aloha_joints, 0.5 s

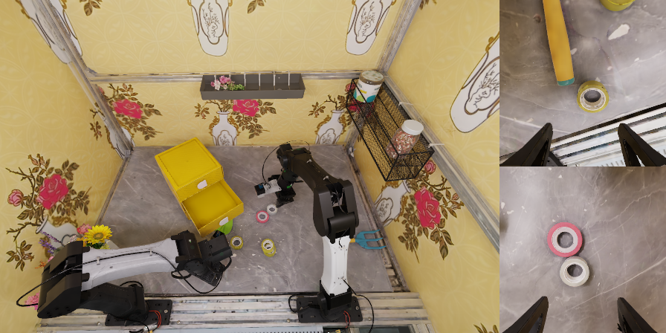R joints 14 119 98 -67 -18 -95, 381 -158 83, -4 31 -95, 95 31 6, 69. L joints -68 82 52 -56 -7 -41, 110 89 70, 14 -2 -99, -44 -90 -5, 70. Camera -131 -62 885, 65 0 -76, -1 -100 -2
[-1.189, 1.425, 0.911, -0.984, -0.118, -0.713, 0.78, 0.238, 2.068, 1.704, -1.170, -0.314, -1.650, 0.77]

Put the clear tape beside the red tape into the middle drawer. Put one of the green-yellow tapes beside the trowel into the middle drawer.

[-1.193, 1.402, 0.915, -0.950, -0.112, -0.731, 0.78, 0.224, 2.099, 1.724, -1.225, -0.351, -1.681, 0.76]
